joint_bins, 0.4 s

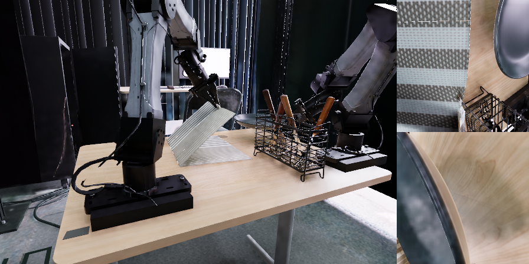R joints -23 58 19 -26 -47 34, 222 -273 79, 56 55 -62, -46 -41 -79, 7. L joints -37 103 85 -55 30 -31, 269 6 159, -10 -55 -83, -15 -81 56, 9. Camera -423 365 249, 89 -38 -24, -39 -92 0

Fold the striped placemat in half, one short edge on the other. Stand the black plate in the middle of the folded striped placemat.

128 128 128 128 128 129 0 115 146 122 150 112 117 0
